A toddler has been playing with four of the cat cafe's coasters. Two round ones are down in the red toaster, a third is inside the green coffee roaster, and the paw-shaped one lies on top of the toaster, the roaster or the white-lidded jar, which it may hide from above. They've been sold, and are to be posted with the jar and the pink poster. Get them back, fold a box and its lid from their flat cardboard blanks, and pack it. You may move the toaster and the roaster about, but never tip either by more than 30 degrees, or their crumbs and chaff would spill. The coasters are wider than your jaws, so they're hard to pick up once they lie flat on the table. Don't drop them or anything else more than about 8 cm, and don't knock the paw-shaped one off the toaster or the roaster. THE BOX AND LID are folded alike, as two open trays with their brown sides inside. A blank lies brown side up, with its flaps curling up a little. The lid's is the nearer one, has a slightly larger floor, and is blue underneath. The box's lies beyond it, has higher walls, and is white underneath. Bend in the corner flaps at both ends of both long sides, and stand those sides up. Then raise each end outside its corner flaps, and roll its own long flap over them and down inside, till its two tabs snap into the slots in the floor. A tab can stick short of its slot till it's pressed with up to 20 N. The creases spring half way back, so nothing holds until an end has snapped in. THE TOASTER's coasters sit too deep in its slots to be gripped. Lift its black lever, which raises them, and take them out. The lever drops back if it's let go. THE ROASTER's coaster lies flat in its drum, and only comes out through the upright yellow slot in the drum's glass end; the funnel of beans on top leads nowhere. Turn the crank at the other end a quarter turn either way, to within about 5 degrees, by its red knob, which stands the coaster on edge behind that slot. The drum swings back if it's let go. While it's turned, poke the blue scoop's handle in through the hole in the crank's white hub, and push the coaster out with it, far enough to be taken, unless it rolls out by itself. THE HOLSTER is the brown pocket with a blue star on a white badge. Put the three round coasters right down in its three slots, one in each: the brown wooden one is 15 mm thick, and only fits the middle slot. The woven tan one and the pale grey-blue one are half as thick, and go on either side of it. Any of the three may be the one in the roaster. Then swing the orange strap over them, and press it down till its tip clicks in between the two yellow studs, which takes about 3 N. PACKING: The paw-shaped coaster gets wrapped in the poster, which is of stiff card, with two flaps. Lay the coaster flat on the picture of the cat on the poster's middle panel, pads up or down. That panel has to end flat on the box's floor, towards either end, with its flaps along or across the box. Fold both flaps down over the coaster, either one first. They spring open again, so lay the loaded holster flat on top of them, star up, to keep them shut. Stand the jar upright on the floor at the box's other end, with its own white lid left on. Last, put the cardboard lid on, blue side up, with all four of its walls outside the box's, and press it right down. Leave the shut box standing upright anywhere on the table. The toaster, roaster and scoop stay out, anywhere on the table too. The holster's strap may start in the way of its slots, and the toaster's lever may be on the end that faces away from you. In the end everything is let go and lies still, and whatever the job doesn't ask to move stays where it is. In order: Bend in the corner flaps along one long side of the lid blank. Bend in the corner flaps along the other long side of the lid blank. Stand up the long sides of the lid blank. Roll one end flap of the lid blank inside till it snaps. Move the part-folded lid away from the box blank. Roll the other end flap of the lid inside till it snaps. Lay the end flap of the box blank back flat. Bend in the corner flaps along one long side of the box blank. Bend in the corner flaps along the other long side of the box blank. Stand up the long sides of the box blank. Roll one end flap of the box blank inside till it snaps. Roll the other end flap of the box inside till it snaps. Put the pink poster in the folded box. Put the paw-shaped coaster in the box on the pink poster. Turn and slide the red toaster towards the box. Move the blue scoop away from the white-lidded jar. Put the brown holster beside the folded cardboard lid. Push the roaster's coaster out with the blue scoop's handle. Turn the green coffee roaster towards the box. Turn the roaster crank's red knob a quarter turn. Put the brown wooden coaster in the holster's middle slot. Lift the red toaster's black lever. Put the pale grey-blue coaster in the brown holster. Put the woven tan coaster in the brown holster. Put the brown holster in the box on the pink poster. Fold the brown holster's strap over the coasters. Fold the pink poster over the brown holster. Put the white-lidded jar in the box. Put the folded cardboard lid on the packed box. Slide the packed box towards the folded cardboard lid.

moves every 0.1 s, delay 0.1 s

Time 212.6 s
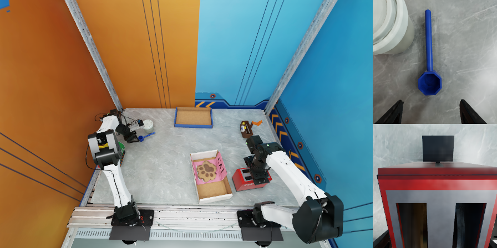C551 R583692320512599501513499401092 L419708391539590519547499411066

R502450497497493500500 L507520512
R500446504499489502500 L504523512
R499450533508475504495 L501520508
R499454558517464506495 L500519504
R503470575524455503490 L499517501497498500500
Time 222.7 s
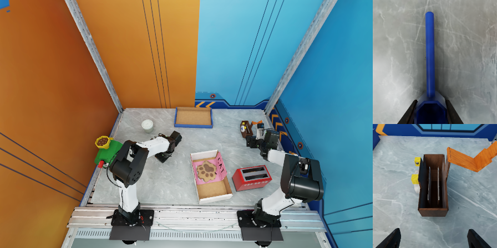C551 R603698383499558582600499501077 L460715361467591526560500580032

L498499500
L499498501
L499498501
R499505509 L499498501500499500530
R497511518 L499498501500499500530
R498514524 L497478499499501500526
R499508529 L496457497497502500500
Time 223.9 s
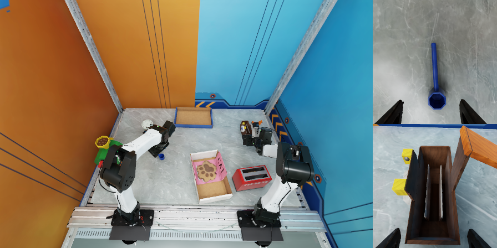C551 R602708392498560580600500502077 L453696363470593523565503576069

R501490508503502500500 L455438490487532488509
R501490508503502500500 L459440489491534487513
R500491507503502500500 L461442489493536487508
R500491507503502500500 L462444489497537488509
R500491507 L463445490499537488505
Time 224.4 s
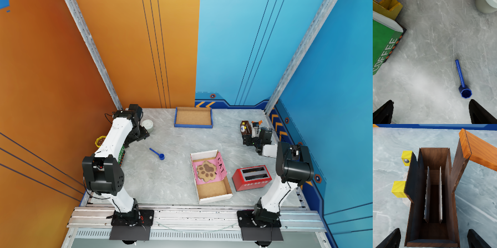C551 R602708393498559580600500502077 L429674363485598516583503556089

R501492506 L463440492507538491500
R500492506 L463436495513540494500
R500492506 L454455495519542500500
R500492506 L445473497523545506500
R500492506 L448501492521540509500
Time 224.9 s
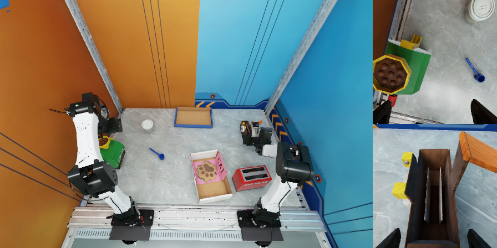C551 R602708393499559581600500502077 L404653360497595530597495525093

R500492506 L453511494522535512500
R501492506 L474510498517526509500
R501493505 L486503504513517506500
R501496503 L497492511512512504500
R501498501 L502488512511509503500
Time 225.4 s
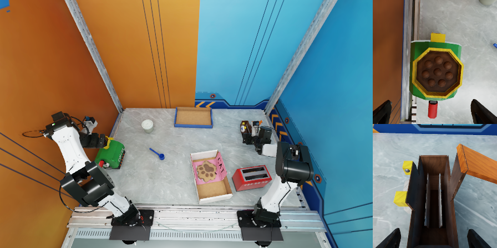C551 R602706394500558582600500501077 L387663351501593537600498501093

L504486511510507502500
L504486510509506501500
L505486510509505501500
L505486509509505500500
L505486509509504500500
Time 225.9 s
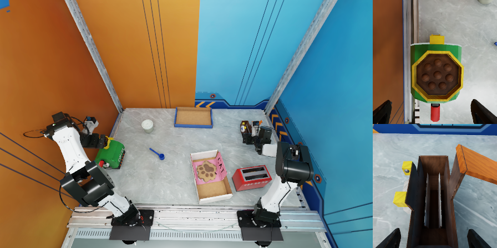C551 R602706394500558582600500501077 L386664352501593538600500498093

L505486509509504500500
L505486509509504500500
L505486509509504500500
L505486509509504500500
L505486509509504500500
L504486509509504500500
L504487508508503501500
L503489506506503501500
L502491505505502501500
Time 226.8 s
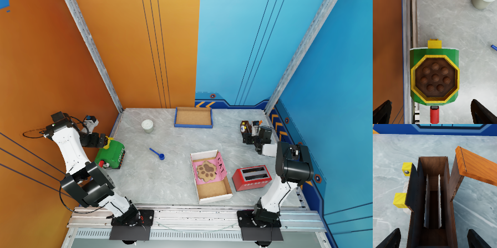C551 R602706394500558582600500501077 L387662353502591541600499496093

L502493504504502500500
L502493504504502500500
L502493504504502500500
L502494504504501500500
L501494504503501501500
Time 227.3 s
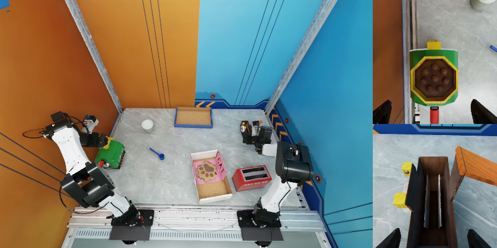C551 R602706394500558582600500501077 L387662354503591542600499495093

L501494503503501501500
L501494503503501500500
L502494503503501500500
L501494503503501501500
L501494503503501500500
L502494503503501500500
R500500500500500500460 L501494503503501500500
R500500500500500500460 L501494503503501500500
R500500500500500500460 L502494503503501501500
R500500500500500500460 L502494503503501500500
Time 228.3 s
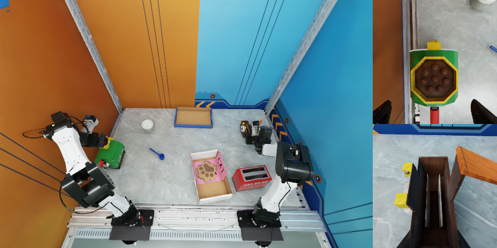C551 R602706394500558582600500501044 L387662354503591542600499495093

R500500500500500500460 L501494503503501500500
R500500500500500500460 L502494503503501500500
L502494503503501501500
L501494503503501501500
L501494503503501500500
L502494503503501500500
L502494503503501500500
L502494503503501500500
L502494503503501500500
L502494503503501500500
L501494503503501501500
L501494502
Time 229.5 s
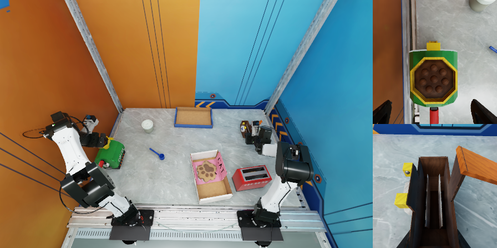C551 R602706394500558582600500501044 L387662354503590543600499495093

L500495502
L500497502
L500498502
L500498502
L500499502
L500499502
L500499502
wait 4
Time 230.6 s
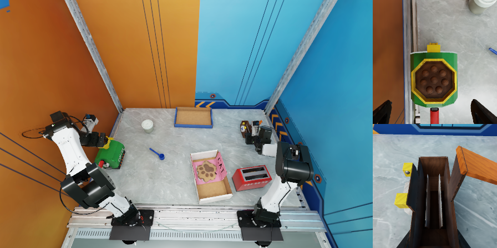C551 R602706394500558582600500501044 L387661354503590544600500495093

R499474502501501500490
R499449504502502500490
R477439506503501500490
R454436509506499500490
R432451506504496500490
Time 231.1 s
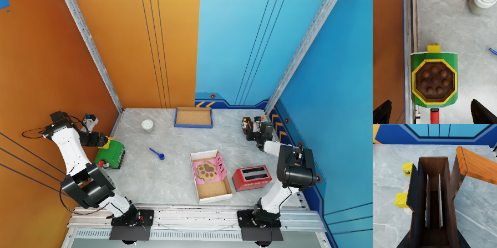C551 R600694396502556583600499499044 L387661354502589545600500495093

R426468500499496501490
R430479497496498501490
R435480498496500501490
R435479498499500501490
R434481498501500501490
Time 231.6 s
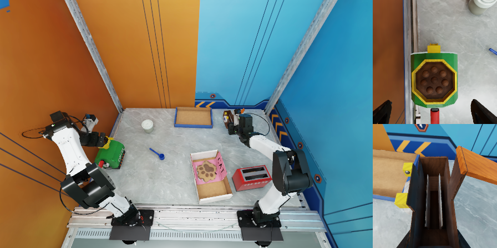C551 R567683398492557582599500510044 L387660354502589545600500494093

R432491496501499500490
R430500495500499500490
R429503494502499501490
R428501494504499503490
R434515491503499502490
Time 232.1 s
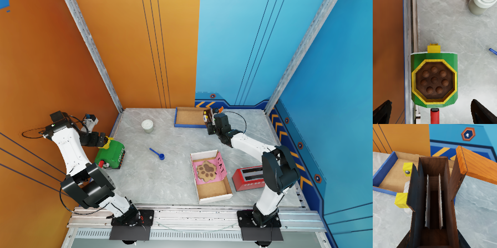C551 R534680396484556582598500519044 L387660354502589545600500494093

R439529490503499502490
R458541493502500501490
R474547497502500501490
R492537502503502502490
R502530505503502502490
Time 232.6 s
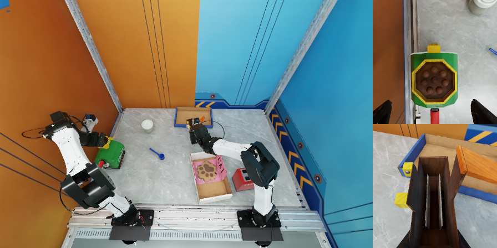C551 R512695390478558579596500526044 L387660354502589545600500494093

R505523505502502501490
R504520503501501500490
R504514503
R505511502
R505507502
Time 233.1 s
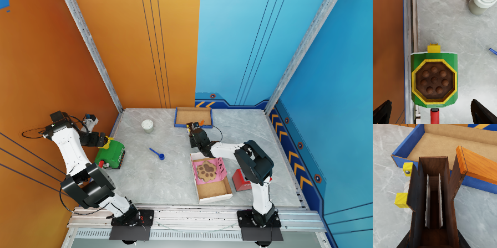C551 R512703390479558578597500526044 L387660354502589545600500494093

R505506502
R505507502
R505507502
R505507502
R505507501
R505507501
R504507501
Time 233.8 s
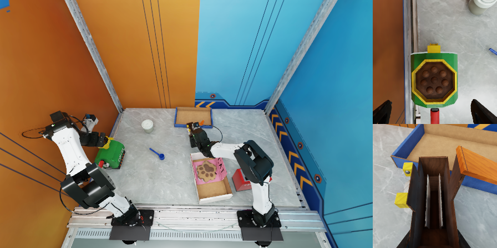C551 R512703390479558579597500526044 L387660354502589545600500494093

R503505501
R503505501
R503505501
R503505501
R503505501
R503505501
R503505501
R502503501
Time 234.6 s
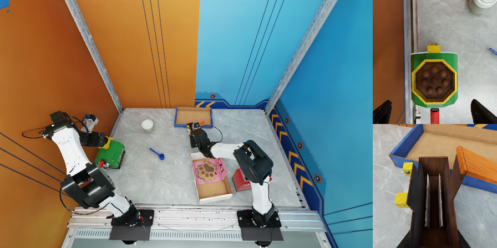C551 R512704390479558579597500525044 L387660354502589545600500494093

hold
hold
hold
R501499500501501500527
R501499500501501500527
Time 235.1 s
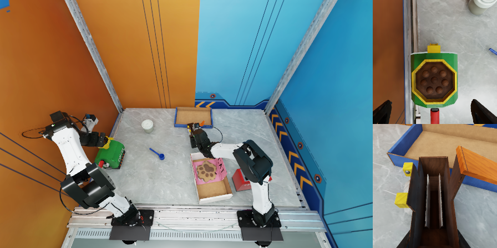C551 R513705390479558579597500525045 L387660354502589545600500494093

R501500500500501499524
R502504498
R502505497498500498500
R502506496497500498500
R507495484497501497500
R513484470496501496500
R515472463496501496500
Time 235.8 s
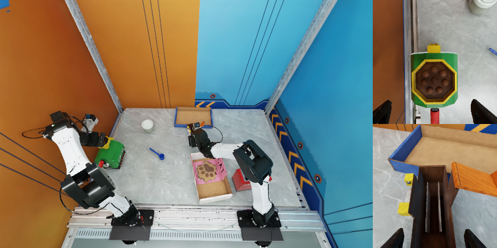C551 R513703390480556580597500524069 L387660354502589545600500494093

R512459464497501498500
R504449470499499500500
R502451472498498499500
R494472471494494496500
R483488471491489493500
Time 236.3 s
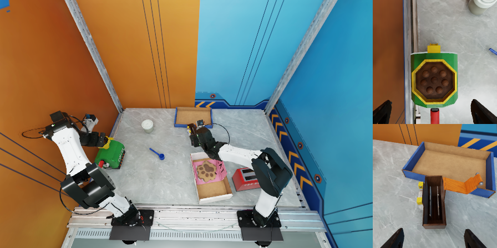C551 R515685381478553582597502525069 L387660354502589545600500494093

R459500468490481492500
R440506464489473492500
R428511460490468492496
R426519458490467490500
R427519457492467492500
